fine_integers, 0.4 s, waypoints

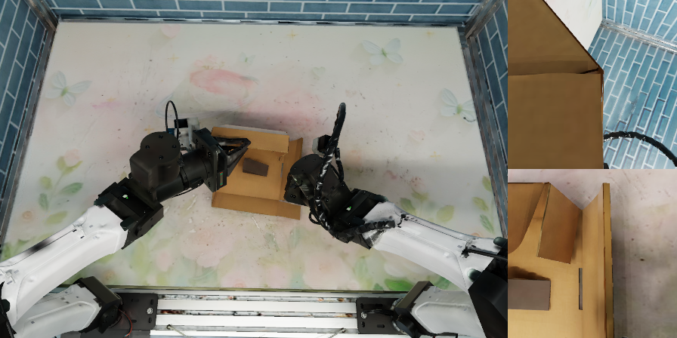R 280 -85 55, 58 26 -77, -10 -92 -38, 28. L 294 31 201, 55 -78 -29, 42 -5 91, 2. Camera 0 9 839, 36 0 -93, 2 -100 0
27973,-8477,5518,-26554,3095,-8190,2837,29364,3074,20066,16723,8465,2077,209

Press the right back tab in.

30545,-5307,7165,-23636,4343,-8691,2368,29407,3116,20039,16728,8484,2117,0
